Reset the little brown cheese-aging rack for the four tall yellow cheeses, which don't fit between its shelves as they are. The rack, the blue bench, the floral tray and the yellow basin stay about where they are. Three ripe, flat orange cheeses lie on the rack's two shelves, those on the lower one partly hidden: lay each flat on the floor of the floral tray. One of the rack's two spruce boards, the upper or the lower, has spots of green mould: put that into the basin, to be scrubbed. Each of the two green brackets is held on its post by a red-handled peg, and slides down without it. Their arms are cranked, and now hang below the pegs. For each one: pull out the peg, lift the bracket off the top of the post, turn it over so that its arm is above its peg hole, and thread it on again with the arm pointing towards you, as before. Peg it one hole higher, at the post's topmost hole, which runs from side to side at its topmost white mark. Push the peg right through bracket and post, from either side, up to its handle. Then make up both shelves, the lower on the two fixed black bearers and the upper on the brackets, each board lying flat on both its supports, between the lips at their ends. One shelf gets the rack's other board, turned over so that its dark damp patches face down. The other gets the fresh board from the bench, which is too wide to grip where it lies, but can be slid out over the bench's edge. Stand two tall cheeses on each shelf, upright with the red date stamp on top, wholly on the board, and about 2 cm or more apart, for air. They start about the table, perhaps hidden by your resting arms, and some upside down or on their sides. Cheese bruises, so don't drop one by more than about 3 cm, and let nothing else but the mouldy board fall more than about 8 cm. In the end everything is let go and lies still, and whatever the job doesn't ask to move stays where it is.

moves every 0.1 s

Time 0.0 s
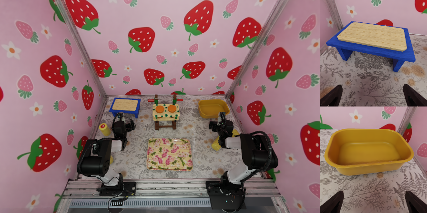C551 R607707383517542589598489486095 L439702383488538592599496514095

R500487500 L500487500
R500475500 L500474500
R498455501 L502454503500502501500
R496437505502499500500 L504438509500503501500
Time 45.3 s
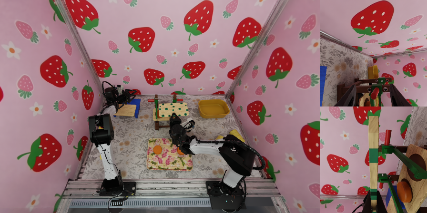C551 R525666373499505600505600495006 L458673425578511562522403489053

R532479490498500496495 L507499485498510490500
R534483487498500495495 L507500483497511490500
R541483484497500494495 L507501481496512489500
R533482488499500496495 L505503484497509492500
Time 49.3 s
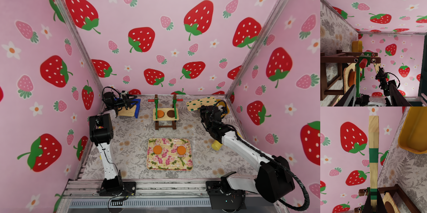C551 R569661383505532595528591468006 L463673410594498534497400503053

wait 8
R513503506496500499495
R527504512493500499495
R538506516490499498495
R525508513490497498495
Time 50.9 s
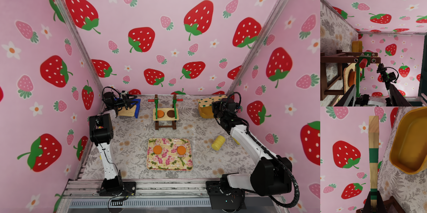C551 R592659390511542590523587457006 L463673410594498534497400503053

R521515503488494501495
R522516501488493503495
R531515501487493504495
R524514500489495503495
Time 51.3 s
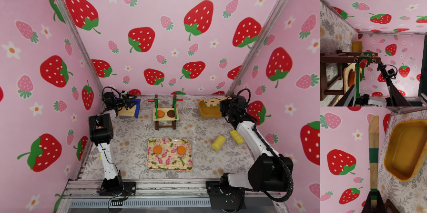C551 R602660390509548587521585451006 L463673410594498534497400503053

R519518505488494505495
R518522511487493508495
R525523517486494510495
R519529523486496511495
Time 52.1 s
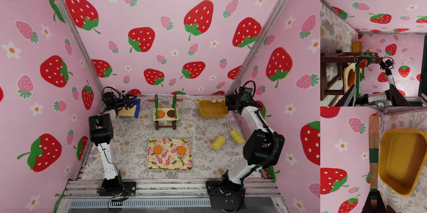C551 R617669404503563577510577437006 L463673410594498534497400503053

R486533522492498508495
R486534525493498507495
R487544522493498507495
R489549519493498506495
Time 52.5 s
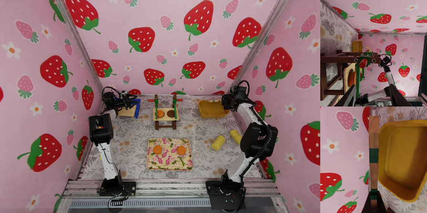C551 R615679411499568573506573432006 L463673410594498534497400503053

R491550517496498504495
R492549515498498503495
R492537511500497502495
R492538507499497502495
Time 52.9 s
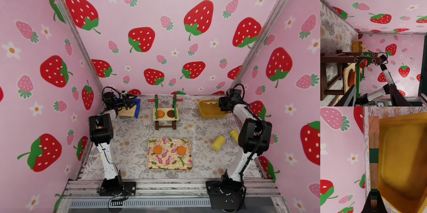C551 R615688416499569572505572431006 L463673410594498534497400503053

R492538506498497502495
R492540505498497503495
R491537502497497503495
R491535501497497503495
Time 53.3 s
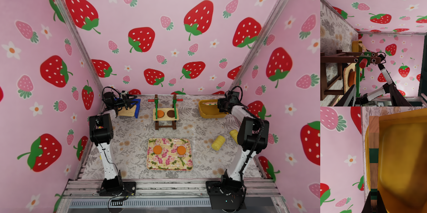C551 R615694418499568574505573432006 L463673410594498534497400503053

R491532500497498503495
R491533500496498502495
R492534499495498502495
R492534498495498502495
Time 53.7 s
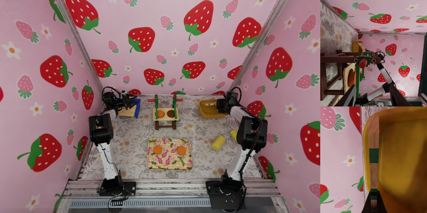C551 R614696419498567574505574433006 L463673410594498534497400503053

R493533497495498502495
R493533497496498502495
R493531497495498502495
R493529496495498502495
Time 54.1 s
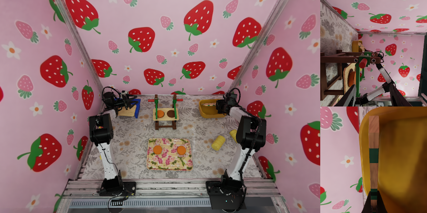C551 R614699419498567574505574433006 L463673410594498534497400503053

R493527496495498502495
R493524496496498502525
R493524496496498502525
R493524495495498502518
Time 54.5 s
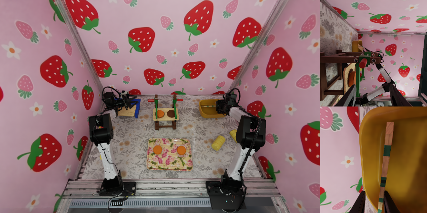C551 R614700420498567575505575433029 L463673410594498534497400503053

R493524494494498502500
R494519494495498502500
R496510496497499502500
R497503497
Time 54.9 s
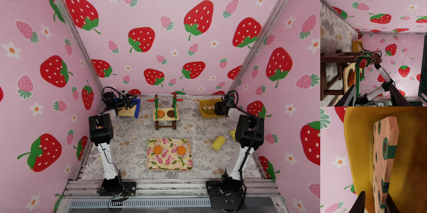C551 R613705418497570572505572431029 L463673410594498534497400503053

R498500499
hold
hold
hold
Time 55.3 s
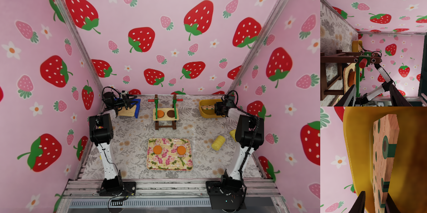C551 R613705418496570572504572430029 L463673410594498534497400503053

hold
hold
hold
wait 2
R501490492
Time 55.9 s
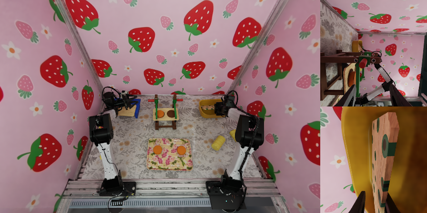C551 R613706418496570571504571430029 L463673410594498534497400503053

R502483484
R502473474
R503458470502499499500
R494445472505496495540
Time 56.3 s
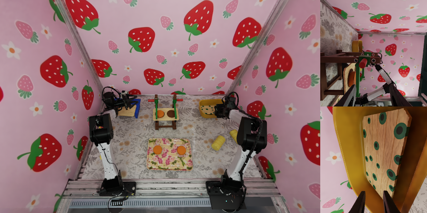C551 R611705411494573568503568427029 L463673410594498534497400503053

R486443474504494492540
R473449470502490489537
R462456466499487486517
R460466466498486485509
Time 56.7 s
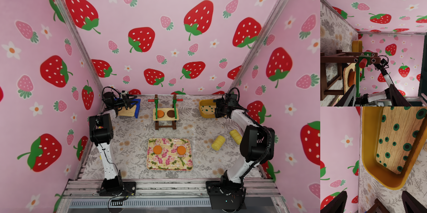C551 R602688404492570571515572432085 L463673410594498534497400503053

R466472470498487484500
R475478474498489484500
R475484478497489483500
R472484482498488483500
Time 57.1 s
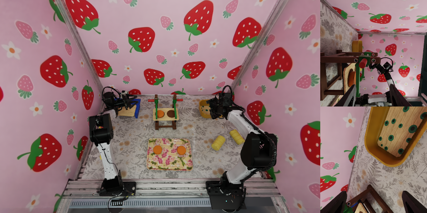C551 R588681397489572568534567434086 L463673410594498534497400503053

R475483487500490484500
R474479493503489484500
R473475498505489484500
R476475500505490486500
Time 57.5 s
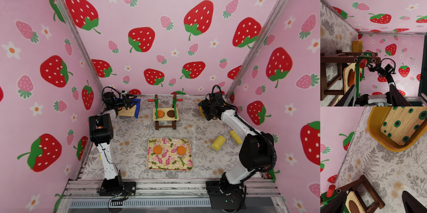C551 R573681393488576564554559440086 L463673410594498534497400503053

R474477501505490485500
R473483500504490485500
R475489500503491485500
R472493499503490485500
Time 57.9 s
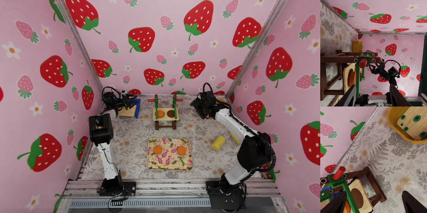C551 R560677391487575565567555450086 L463673410594498534497400503053

R472495498503490484500
R475493499503490485500
R473490498504490485500
R472490497505490484500
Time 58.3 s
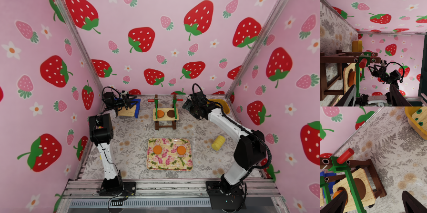C551 R548677389487575565580547461086 L463673410594498534497400503053

R474491496505491485500
R472492494505490485500
R473491493505490485500
R475491494505491485500
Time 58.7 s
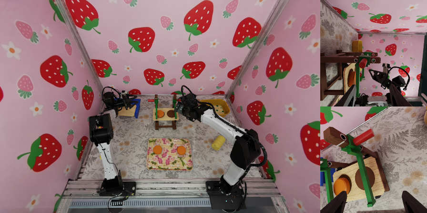C551 R537677385487575565588539473086 L463673410594498534497400503053

R472493494506490485500
R471495496507489484500
R476497498506491486500
R474500501507490485500
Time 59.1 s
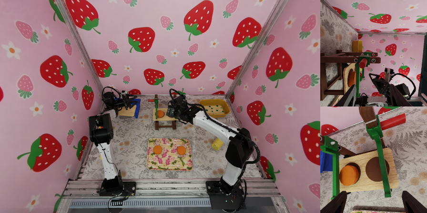C551 R523677381486574566595528489086 L463673410594498534497400503053

R473502504507490485500
R475502506507491486500
R473506510508490487500
R476507513508491488500
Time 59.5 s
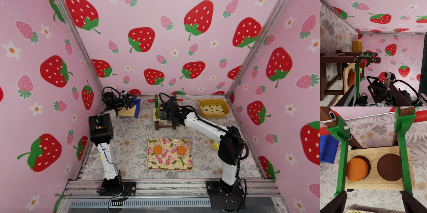C551 R513682379486574566599516503086 L463673410594498534497400503053

R477506515508491489500
R484500514508494492500
R487498513508495494500
R489496514508497495500
